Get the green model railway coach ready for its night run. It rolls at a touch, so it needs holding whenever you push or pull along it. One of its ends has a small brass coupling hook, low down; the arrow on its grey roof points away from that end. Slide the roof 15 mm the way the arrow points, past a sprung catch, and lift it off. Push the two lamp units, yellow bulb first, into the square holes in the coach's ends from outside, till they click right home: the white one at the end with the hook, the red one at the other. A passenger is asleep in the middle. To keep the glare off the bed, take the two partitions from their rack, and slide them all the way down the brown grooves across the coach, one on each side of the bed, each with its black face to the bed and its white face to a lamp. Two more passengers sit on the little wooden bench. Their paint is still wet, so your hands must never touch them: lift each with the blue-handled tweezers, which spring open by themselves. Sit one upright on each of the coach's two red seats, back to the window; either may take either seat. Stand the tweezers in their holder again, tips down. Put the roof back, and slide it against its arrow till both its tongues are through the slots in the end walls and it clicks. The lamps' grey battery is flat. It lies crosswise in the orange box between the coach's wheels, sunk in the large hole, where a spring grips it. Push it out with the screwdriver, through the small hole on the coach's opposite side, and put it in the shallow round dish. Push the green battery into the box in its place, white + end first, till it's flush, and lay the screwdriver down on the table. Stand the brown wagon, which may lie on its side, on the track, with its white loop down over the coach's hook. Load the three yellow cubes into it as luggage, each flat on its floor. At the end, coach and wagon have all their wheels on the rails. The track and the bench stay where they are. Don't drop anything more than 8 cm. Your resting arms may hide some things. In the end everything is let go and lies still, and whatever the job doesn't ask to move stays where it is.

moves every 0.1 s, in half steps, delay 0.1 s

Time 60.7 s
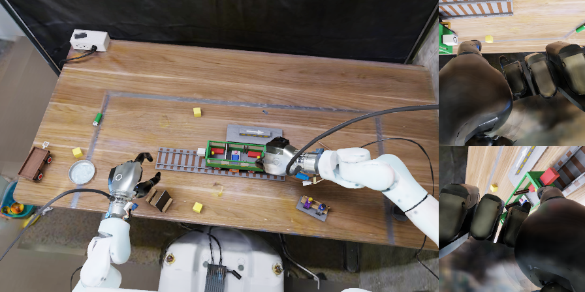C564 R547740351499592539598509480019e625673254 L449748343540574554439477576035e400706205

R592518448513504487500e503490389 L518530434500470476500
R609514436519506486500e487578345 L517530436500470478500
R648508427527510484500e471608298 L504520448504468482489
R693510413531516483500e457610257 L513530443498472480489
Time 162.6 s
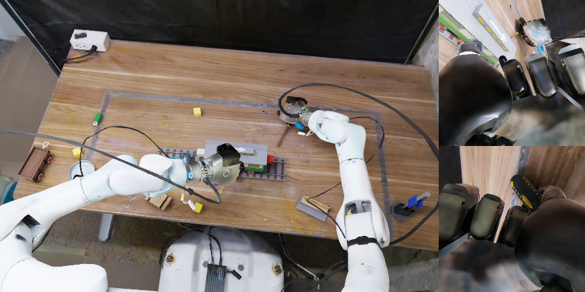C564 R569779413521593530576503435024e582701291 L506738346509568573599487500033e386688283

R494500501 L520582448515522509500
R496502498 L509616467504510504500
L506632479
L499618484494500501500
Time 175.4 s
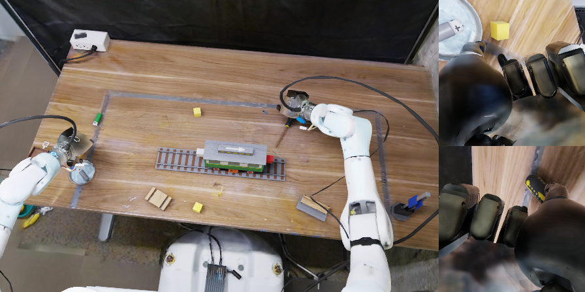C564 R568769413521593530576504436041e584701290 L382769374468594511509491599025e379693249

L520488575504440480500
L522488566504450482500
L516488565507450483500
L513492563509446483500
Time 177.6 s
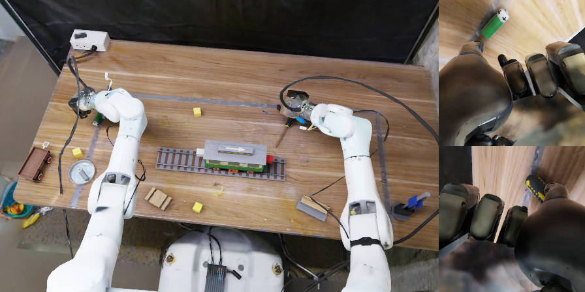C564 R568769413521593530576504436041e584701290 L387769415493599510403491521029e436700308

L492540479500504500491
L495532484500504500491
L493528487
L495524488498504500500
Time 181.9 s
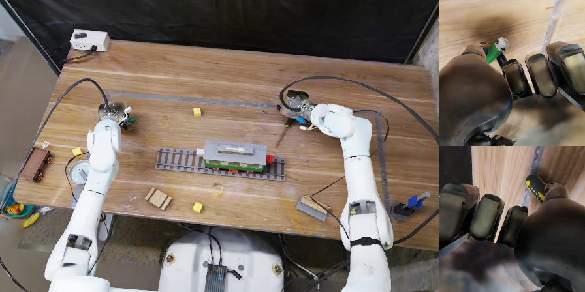C564 R568769413521593530576504436041e584701290 L419774405507599510455494589014e409717274

L566486496504554506490
L588488493504566504490
L592488494504570502490
L592484496504572502490
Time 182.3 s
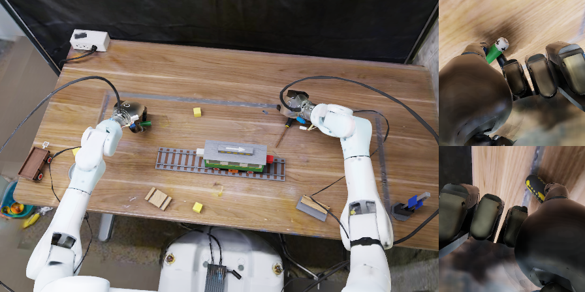C564 R568769413521593530576504436041e584701290 L436774402510599508496493600014e403711277

L578484501504562502490
L565484505504552502490
L539504509504532502490
L521522510502518502490
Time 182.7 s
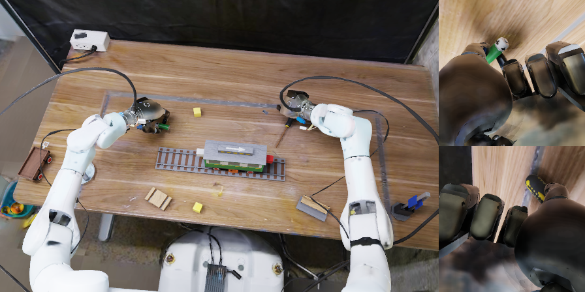C564 R568769413521593530576504436041e584701290 L449774400513599505532491594014e403705287

L511534507502508502490
L506534505
L503516506
L500502504
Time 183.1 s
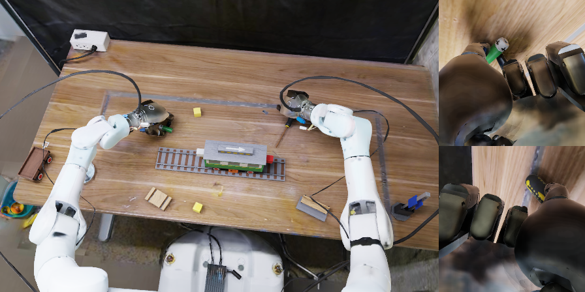C564 R568769413521593530576504436041e584701290 L450780401513599505534491594014e406703291

hold
hold
L500496500500502504521
L500492500500502504521
L500492502500502502516
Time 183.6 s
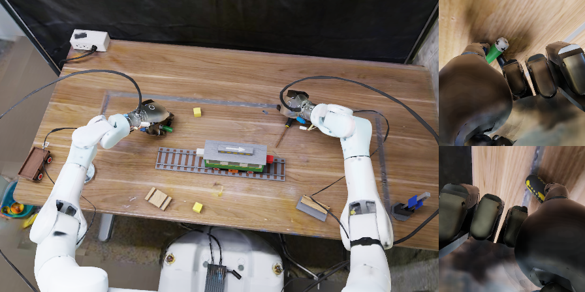C564 R568769413521593530576504436041e584701290 L450779401512599505534491594027e406703292

L500496502
L500496502
L500496502
L502496502
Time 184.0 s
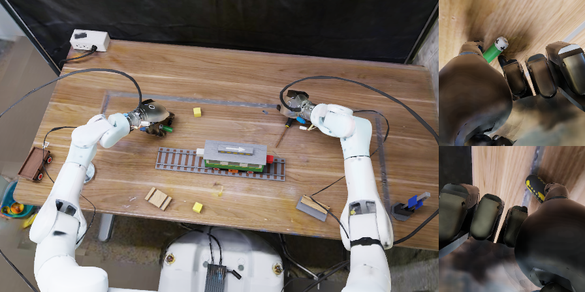C564 R568769413521593530576504436041e584701290 L451779401512599504535492593029e406703292

L502496502
L502496502
L500496502
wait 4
L500474500
L500450500502498502500
L508450501507498513500
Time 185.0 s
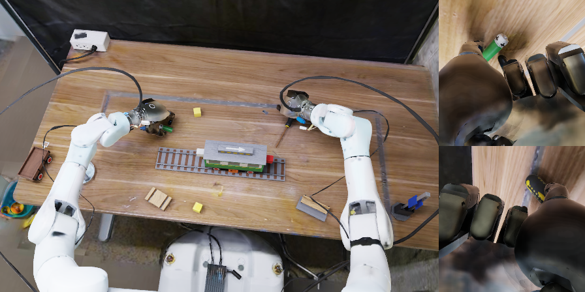C564 R568769413521593530576504436041e584701290 L450774401511599505535492593029e405704290

L516466495510498523500
L531482485516498541500
L536492481521498554500
L556494475523498558500
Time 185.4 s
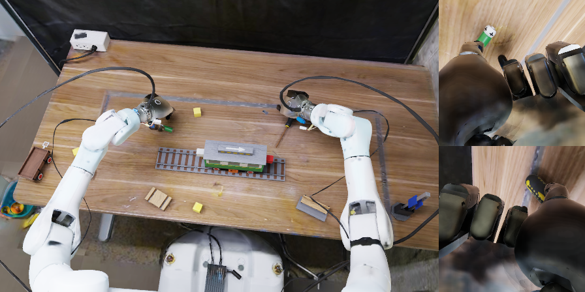C564 R568769413521593530576504436041e584701290 L451769401480597516533491594029e404707285

L566500470523498560500
L568502470521500558500
L564504470519500557500
L551504482516500545500
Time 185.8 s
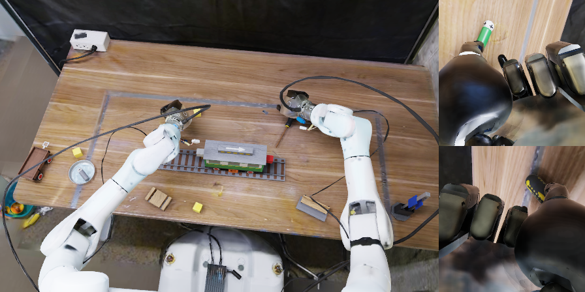C564 R568769413521593530576504436041e584701290 L458769397440575529534491594029e412713284

L543504486511500531500
L519506492503500516500
L510504497
hold
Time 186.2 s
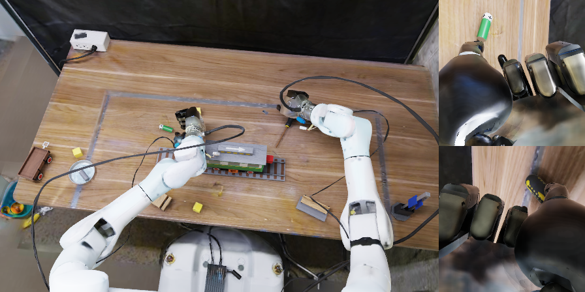C564 R568769413521593530576504436041e584701290 L464769396431565532535491593029e419715285

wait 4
L485518507
L471530513
L465532511
L469528509500500500491
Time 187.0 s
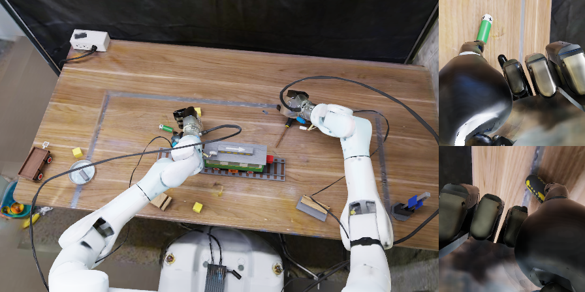C564 R568769413521593530576504436041e584701290 L460773398431564533536491593029e418715285

L474524506500502500491
L476522504
L482518504
L486516503
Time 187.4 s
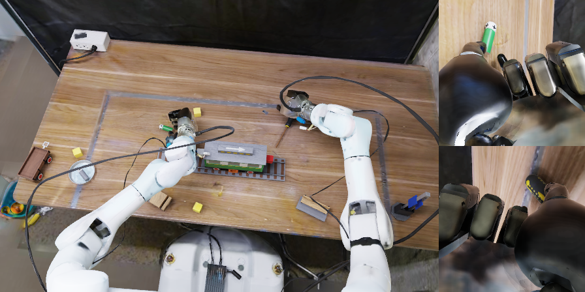C564 R568769413521593530576504436041e584701290 L457776400432565534537490592023e417715285

L484516501
L486520497
L488526495
L491522493
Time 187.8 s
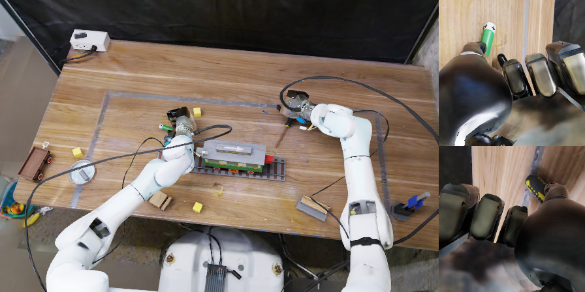C564 R568769413521593530576504436041e584701290 L455777401432565534536490593023e417715285

L495518492
L499512492
L499514492498500502486
L499514492498500502486
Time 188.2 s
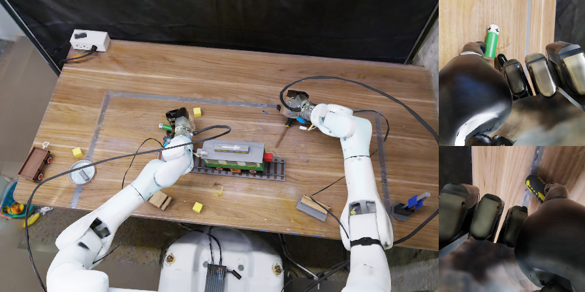C564 R568769413521593530576504436041e584701290 L454778401431564534536490593013e417715285

L499514492
L499514492
L499514492
L499514492
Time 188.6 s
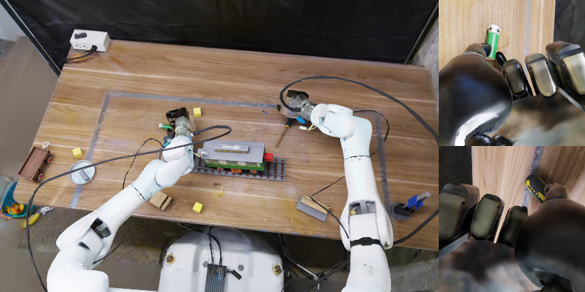C564 R568769413521593530576504436041e584701290 L455778401431564534536490593010e417715285

L499514490
L499514490
L499514490
L499514490
L499514490
L499514490
L499514490
L499514490
L499514490
L499514490496500500525
L499514490496500500525
L499514490498502500514
L499510492
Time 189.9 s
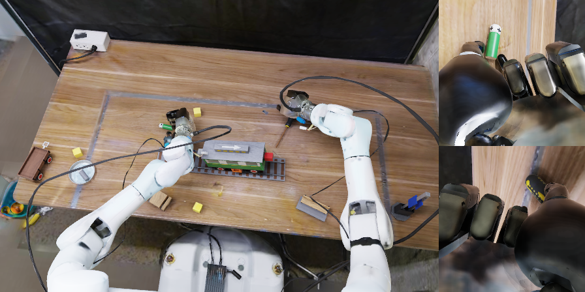C564 R568769413521593530576504436041e584701290 L455779401431565533536490593029e417715285

L499510492
L500506496
L500504496
L500504496
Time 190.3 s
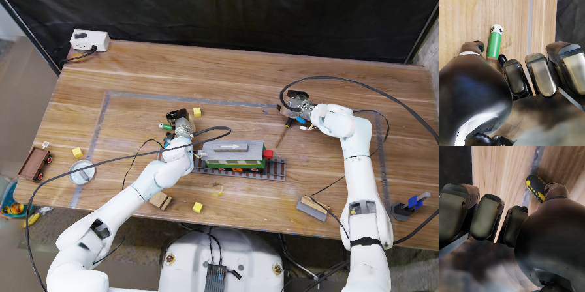C564 R568769413521593530576504436041e584701290 L455779400431564534536490593029e417715284

L500504496
L500504498
L500504498
L500504498
L500504498
L500504498
L500504498
L500504498
L500504498
L500504498
L500504498
L500504498
L500480498
L500456498
L502430504
L505414512
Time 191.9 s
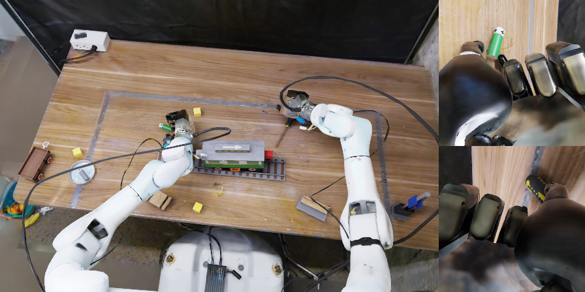C564 R568769413521593530576504436041e584701290 L454776398431565532537494593029e415714284

L521426510
L535440507506498499500
L546466498
L554480495
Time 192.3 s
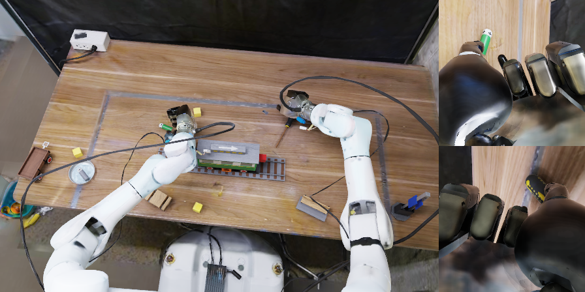C564 R568769413521593530576504436041e584701290 L459768396430564531536494593029e416714285

L538498499
L521510506
L505504510
L503496508
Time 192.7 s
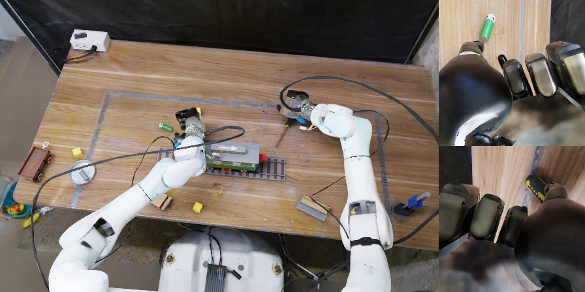C564 R568769413521593530576504436041e584701290 L464771395430564532536493593029e419715285

L503488510
L503488510
L503488510
L503486510
L501488508
L501490508
L501492506
L500494504
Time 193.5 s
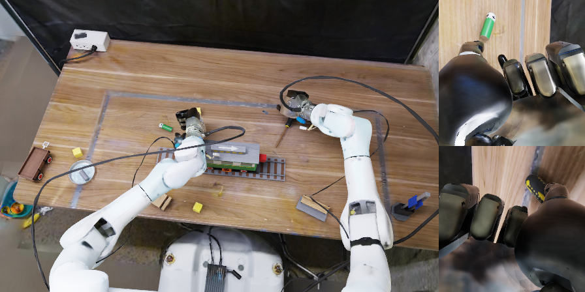C564 R568769413521593530576504436041e584701290 L464770396430564532536492593029e419715285

L500496502
hold
hold
hold
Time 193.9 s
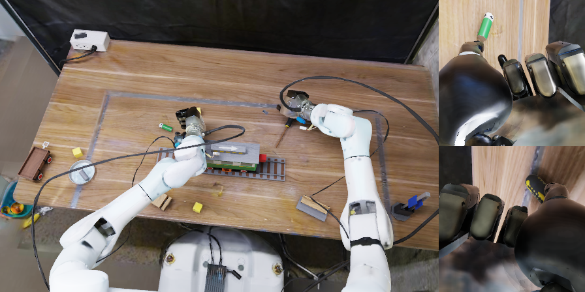C564 R568769413521593530576504436041e584701290 L464769396431564533536492593029e419715286

hold
L488512505500504498500
L475524512
L459534514498504502500
L463536509498504502500
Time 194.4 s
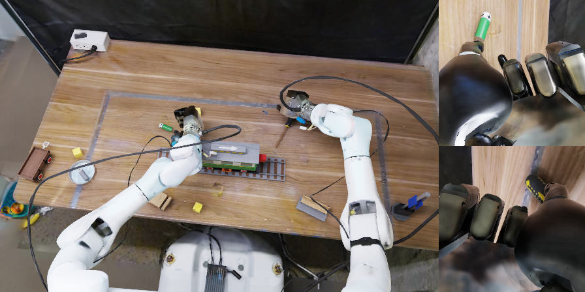C564 R568769413521593530576504436041e584701290 L461772399432565535539491592029e417715285

L466532507498504500500
L480522502
L480518502498502502491
L484516503500502500491
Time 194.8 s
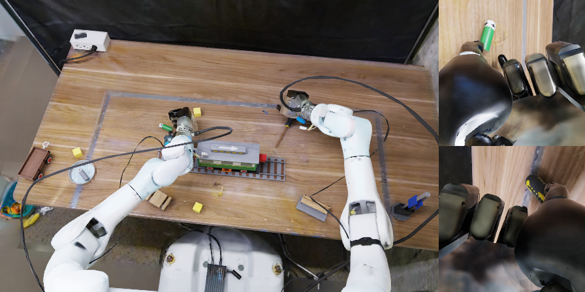C564 R568769413521593530576504436041e584701290 L457775400433565537541491591028e415714285

L482518502
L484518501
L486516499498500502500
L486520495
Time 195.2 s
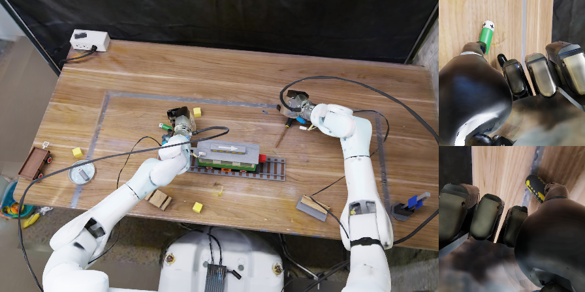C564 R568769413521593530576504436041e584701290 L456776402435565538542489590023e414714284

L487526493
L487526491
L487526489494500504500
L491524487494500503500
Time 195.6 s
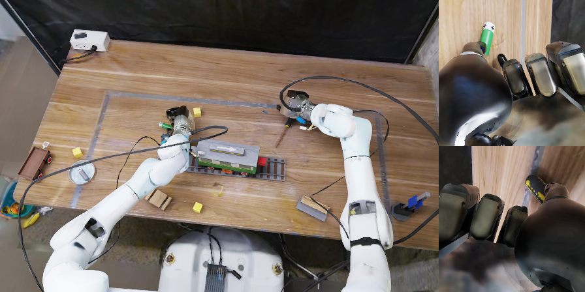C564 R568769413521593530576504436041e584701290 L455777403434565538542489590023e414714285

L495522488496500502486
L495524488496500502486
L493524489
L495520488
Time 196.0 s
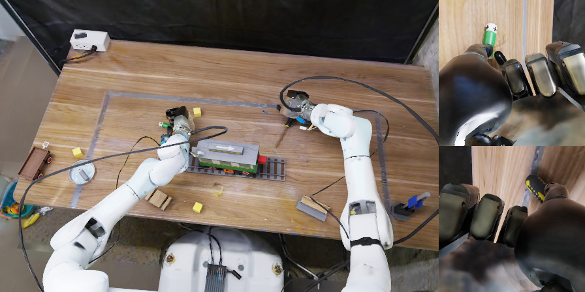C564 R568769413521593530576504436041e584701290 L455777403434565538542489590005e414714285

L495520486
L495520486
L495520486
L495520486
L495520486
L495520486
L495520486
L495520486
L495520486
L495520486
L495520486
L495520486496500502526
L495520486496500502526
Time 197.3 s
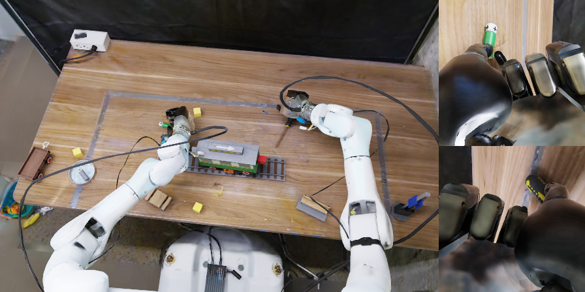C564 R568769413521593530576504436041e584701290 L455777403434565538542489590016e414714285

L495522486496500502515
L495522486
L497518488
L499510492
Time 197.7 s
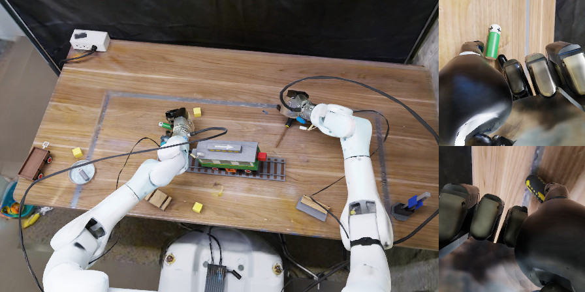C564 R568769413521593530576504436041e584701290 L454779401434565537542490590029e414714284

L500506496
L500506496
L500506496
L500506496
L500506496
L500506496
L500506496
L500506496
L498506496
L498504496
L500504496
L500506496
L500506496
L500504496
L500480496
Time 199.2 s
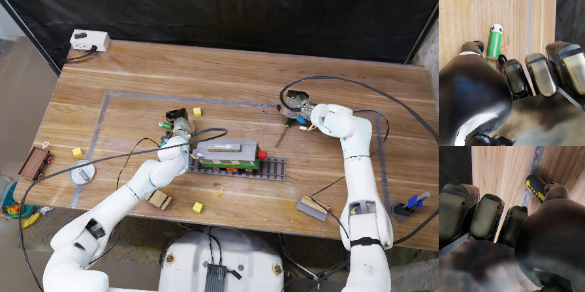C564 R568769413521593530576504436041e584701290 L454779401434565538542490590029e414714284

L500454496
L500440504
L501438512
L518448504
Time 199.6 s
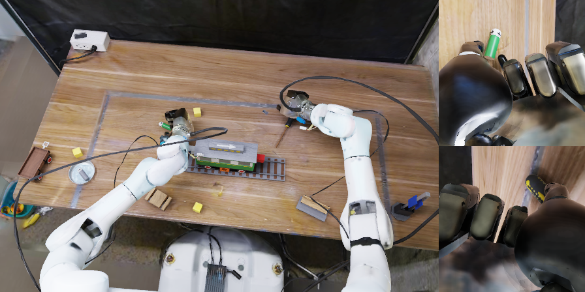C564 R568769413521593530576504436041e584701290 L454774399433565536542494591029e412713284

L534454497
L551474490
L559488485
L541510490
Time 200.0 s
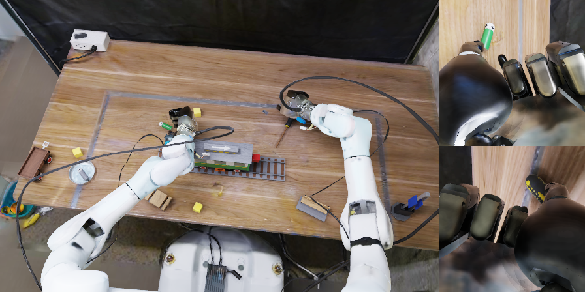C564 R568769413521593530576504436041e584701290 L461770396433564536542493591029e414714284

L522526498
L506524499
L499520492
L499510494
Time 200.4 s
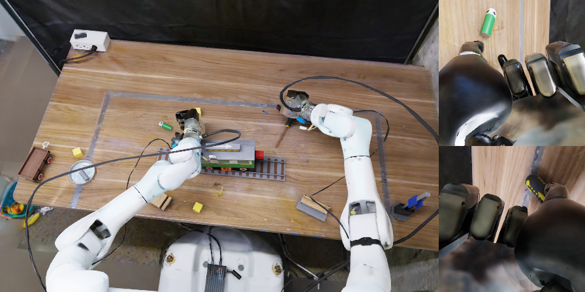C564 R568769413521593530576504436041e584701290 L464774396433565537542491590029e417715284

hold
L502496504
L502494504
L500492504
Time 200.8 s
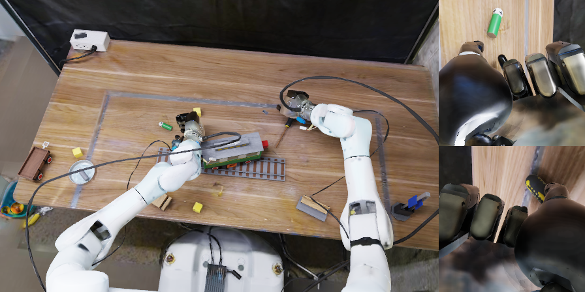C564 R568769413521593530576504436041e584701290 L464775395433565537542492590029e417715284

L500492504
L500494504
L500496504
L500496502
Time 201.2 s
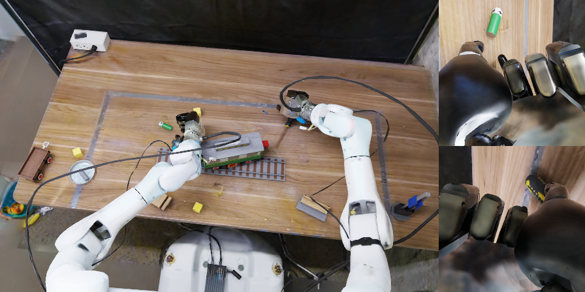C564 R568769413521593530576504436041e584701290 L464774395433565537542491590030e416715284

hold
L481506514500504500500
L466514521
L458516522500504502500
L467512519500504502491
L473510514500502500491
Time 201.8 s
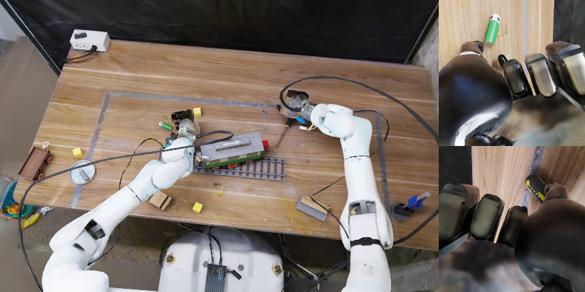C564 R568769413521593530576504436041e584701290 L459776399435565540545491589028e413714284

L475510512500502500500
L475512508
L474512506
L480514504
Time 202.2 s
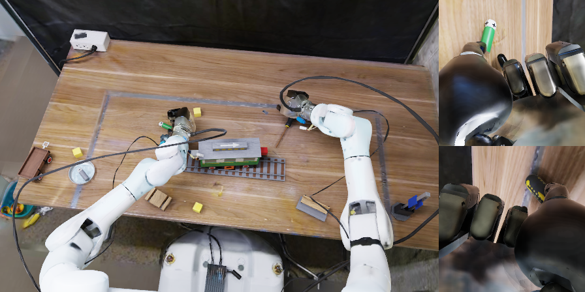C564 R568769413521593530576504436041e584701290 L456776402437565541546489588023e412713284

L486520499
L490524495
L491524493
L495520490
